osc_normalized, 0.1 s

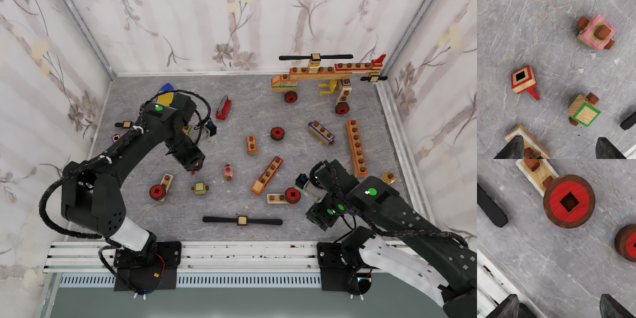R 117 -201 94, 17 20 -96, 77 -64 0, 69. L 263 172 123, 1 -18 -98, -76 -64 10, 58. Camera -127 9 879, 47 2 -88, 1 -100 -2

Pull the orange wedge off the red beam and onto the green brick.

[0.000, 0.000, 0.000, 0.000, 0.000, 0.000, -0.45, 0.008, -0.090, -0.002, 0.021, 0.009, 0.024, -0.19]
